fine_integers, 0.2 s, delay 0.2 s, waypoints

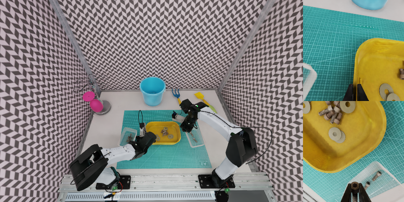R 281 -144 111, -2 13 -99, 80 -60 -9, 12. L 279 117 63, 78 -5 -62, 5 -99 15, 7. Camera -87 66 882, 63 1 -78, -1 -100 -2
28115,-14359,11110,-27001,-13449,-632,1195,27872,11674,6257,27248,1675,13139,690

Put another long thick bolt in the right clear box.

27082,-19352,12110,-28092,-12163,-1602,776,27869,11669,6275,27246,1794,13208,214
